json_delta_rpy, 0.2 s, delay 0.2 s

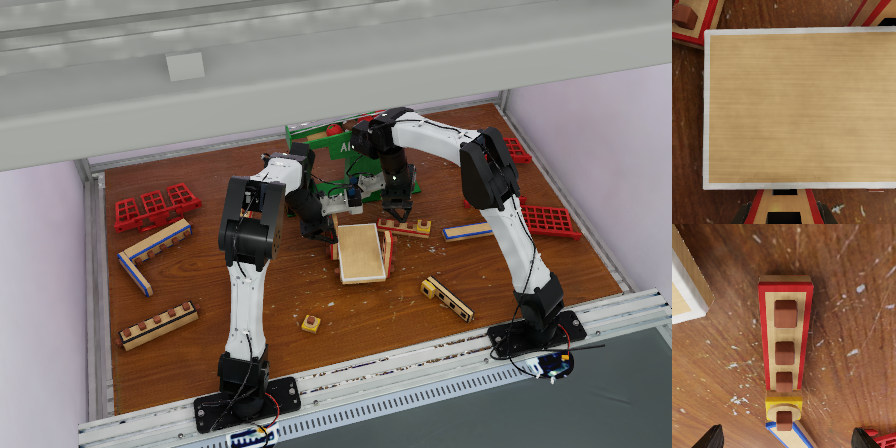R 358 -131 81, -6 -23 -97, 90 -42 4, 71. L 324 50 74, -9 -50 -86, -99 17 0, 31. Camera -598 311 1164, 65 -19 -74, -27 -96 1

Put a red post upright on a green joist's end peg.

{"right": {"position": {"x": 0.1, "y": -0.5, "z": -0.5}, "rotation": {"roll": 0.1, "pitch": -0.1, "yaw": 0.1}, "grip": 0.79}, "left": {"grip": 0.00}}
